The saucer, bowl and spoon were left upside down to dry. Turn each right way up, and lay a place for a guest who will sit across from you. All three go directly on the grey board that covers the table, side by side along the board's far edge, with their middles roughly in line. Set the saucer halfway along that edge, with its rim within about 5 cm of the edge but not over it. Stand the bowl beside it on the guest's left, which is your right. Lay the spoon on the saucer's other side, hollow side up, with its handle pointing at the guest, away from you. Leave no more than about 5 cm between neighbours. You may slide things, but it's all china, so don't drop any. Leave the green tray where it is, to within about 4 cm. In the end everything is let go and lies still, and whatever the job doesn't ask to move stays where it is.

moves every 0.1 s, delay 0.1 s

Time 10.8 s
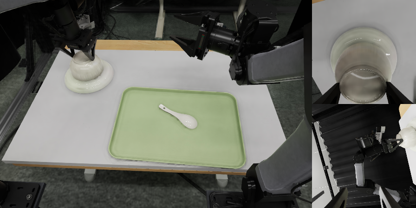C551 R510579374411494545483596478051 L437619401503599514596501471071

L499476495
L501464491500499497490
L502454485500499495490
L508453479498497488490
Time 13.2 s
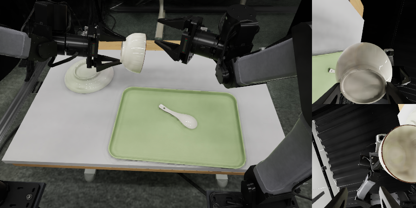C551 R500581373410495543483595475051 L474598381594529518527405515070

R499491507503502500500 L502461489511504492490
R499491507503502500500 L502462489511504492490
R499491507504502500500 L502462489511504492490
R500492506503502499500 L502462489511504492490
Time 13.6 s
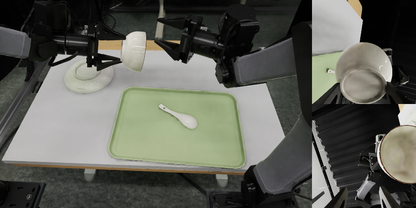C551 R500580374410495543483595475051 L474598381594529518526405515070

R500495504 L502462489511504493490
R500496503 L502463489511504493490
R500496502 L502463489511504493490
R500496502 L501463489511504493490
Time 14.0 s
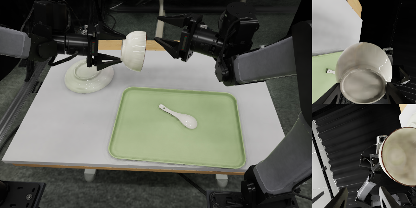C551 R500580374410495544483595475051 L474598381594529518526405515070

R500495502 L501463489511504493490
R500495502 L502463489511504493490
R500495502 L502463489511503493490
R500495502 L501463489511503493490
R500495502 L501463489511503493490
R500495501 L502463489511503493490
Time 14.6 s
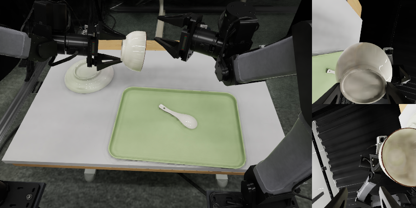C551 R500580375410495544483596476051 L474598381594529517526405515070

R500497500 L501463489511503493490
R500497499 L501463489511503493490
R500497499 L501463489511503493490
R500497499 L501463489511503493490
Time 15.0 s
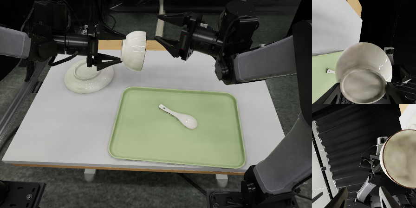C551 R500580375411496545484596477051 L474598381594529517526405515070

R500497499 L501463489511503493490
R500497499 L502464490510503493490
R500497499 L502470493509503494490
R500497499 L502482496506502496490
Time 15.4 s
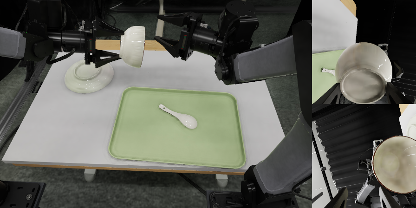C551 R500580375411496545484596477051 L474590379596523517522403508070

R500497499 L501492499503501498490
R500497499 L501495499
R500497499 L500495499
R500497499 L500495500
R495498502501500500495 L500495500
R491498506501500500495 L500495500
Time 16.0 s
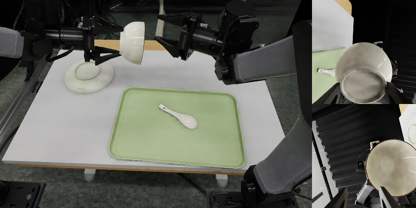C551 R500580375411495545484596477049 L474590379596522517521403507070

R484500511501499499500 L500495500
R479506517499499498500 L500495500
R476512521497500497500 L500496500
R474514521496500497500 L500496500
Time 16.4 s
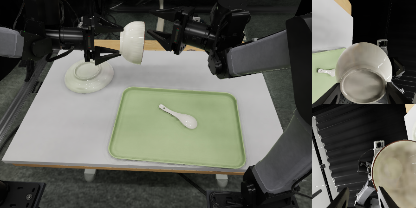C551 R493577379409495542485597480046 L474589379596521517521402506070

R477512519497501497500 L500497500
R480511517497502498500 L500498499
R485511513497502498500 L500498499
R489511511497502499500 L500498499
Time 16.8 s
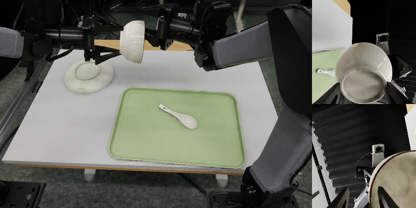C551 R485578383409496542486597479046 L475589379596521517520402506070

R494510508497501499500
R497510506
R502509503
R505509501
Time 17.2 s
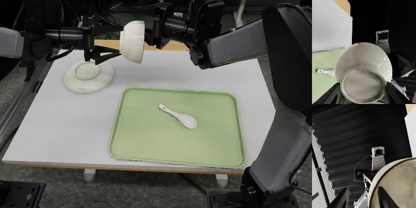C551 R484578384410497543486597479046 L475589378596521517520402506070

R505509501498500499460
R504510500498500499460
R503507499499500500475 L500503501
R503506499499500500490 L500507501
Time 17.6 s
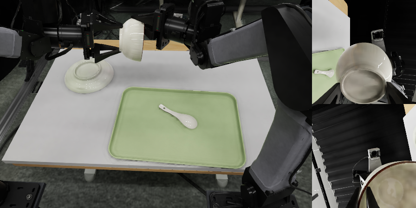C551 R484579384410498543487597478011 L475587378597519517519402504070

R503506499499500500490 L500507501
R503507499499500500490 L500507501
R503506499 L500507501
R503506499 L500507501
R503507499 L500507501
R503507499 L500507501
R503507499 L500507501
R503506499 L500506501
R503506499 L500506501
R503506499 L500506501
R503506499 L500506501
R503506499 L500506501
R503506499 L500506501
R503505499 L500505502
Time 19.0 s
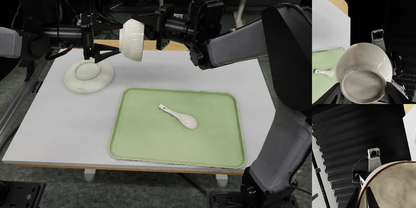C551 R484580384410498543487597478011 L475587378597520517519402504070

R502504500 L500504502
R502503501 L499503502
R502503501 L499503502
R502503501 L500503502
R502503501 L500503502
R502503501 L500503502
R502503501 L499503503
R502503501 L499503503
R502503501 L500503502
R502503501 L500503502
